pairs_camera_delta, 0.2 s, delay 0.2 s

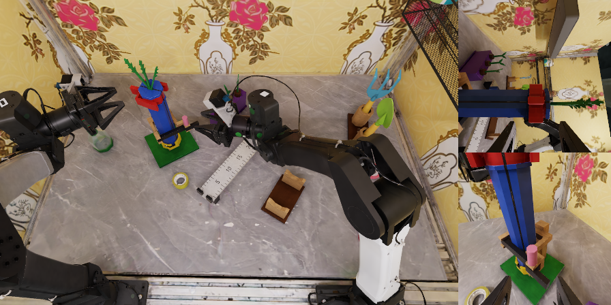R -72 -84 691, -93 -15 34, 31 -83 46, 44. L -267 -125 595, 85 -47 24, 2 -42 -91, 45. Camera 726, -2 -49 -87

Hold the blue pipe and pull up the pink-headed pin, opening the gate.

R: position x=+0 y=+0 z=+0 rotation rx=+0.1 ry=+0.0 rz=+0.1 grip=+1 | L: position x=+1 y=-2 z=+1 rotation rx=+1.1 ry=+0.0 rz=+0.6 grip=+1
